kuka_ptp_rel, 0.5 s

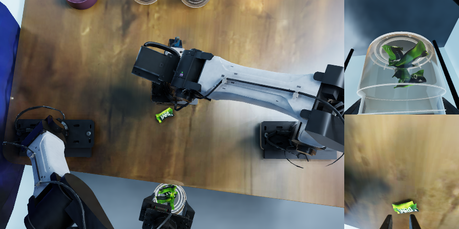R joints 70 100 66 -46 -10 72, 89 25 58, -11 22 -97, -4 -98 -22, 21. L joints -132 125 80 -58 -22 59, -173 20 -17, 43 -9 -90, 24 97 2, 81. Camera 2 2 864, 6 1 -100, 1 -100 -1

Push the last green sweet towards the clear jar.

R: PTP_REL {A1 0.31, A2 -0.16, A3 -0.16, A4 0.00, A5 0.02, A6 -0.19}
R: GRIP(20.1)
L: GRIP(70.7)
